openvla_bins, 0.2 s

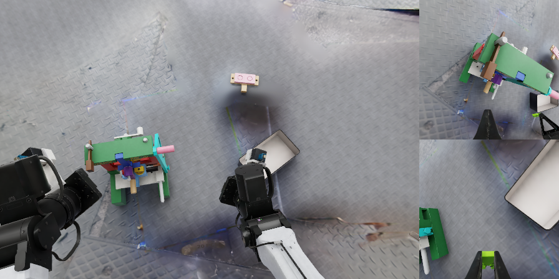R 65 111 759, -18 -24 95, 91 31 26, 15. L -251 96 600, 3 -17 99, 78 -62 -13, 0. Camera 875, 0 -36 -93

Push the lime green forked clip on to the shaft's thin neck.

117 128 124 138 126 130 0 129 129 128 121 134 123 0
